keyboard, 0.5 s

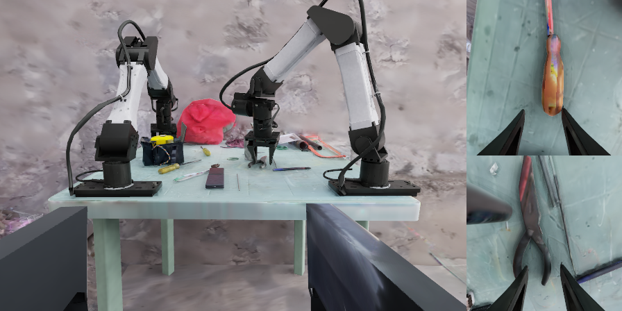R 96 212 894, 6 98 20, 95 0 -31, 44. L -288 211 1148, -12 95 30, 96 3 28, 52. Camera 236, 0 21 98, 100 0 0

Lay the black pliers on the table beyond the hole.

R> s1 x1 L> a1 r24 s5 k2
